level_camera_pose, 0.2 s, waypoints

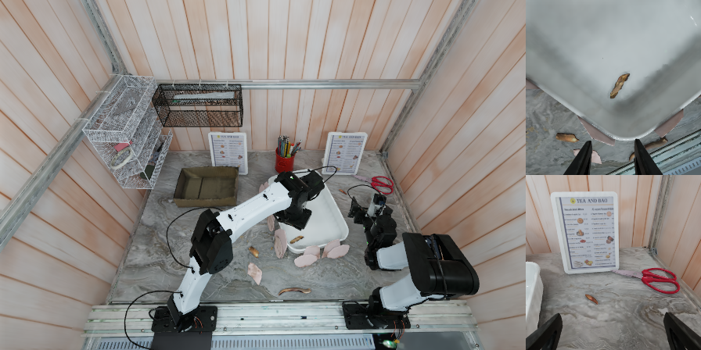R 391 759 478, 15 14 98, 99 1 -15, 94. L 102 735 372, 11 99 6, 86 -6 -51, 38. Camera 879, -1 78 63, 100 1 0
R598690369515514598599501485094 L526684343511599506586494449038

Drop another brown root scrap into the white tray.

L511684340507600503600494492039
